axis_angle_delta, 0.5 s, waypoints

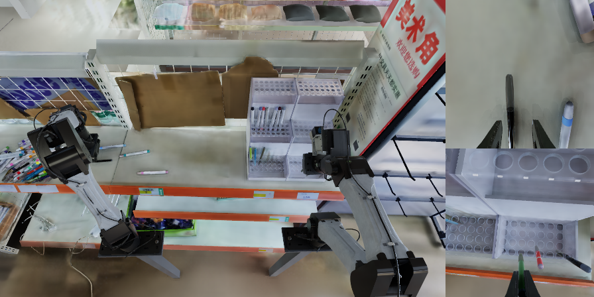R 219 -300 154, 55 4 -83, 3 -100 -2, 7. L 339 514 31, 1 9 -100, 100 7 1, 32. Camera -195 -2 888, 54 0 -84, -2 -100 -1

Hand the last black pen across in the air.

right position: 0.3 0.0 -1.5; rotation: -0.06 1.00 -0.02 0.1; gripper: 0.0
left position: -0.9 -0.5 -1.9; rotation: -0.34 0.90 -0.28 1.8; gripper: 3.3
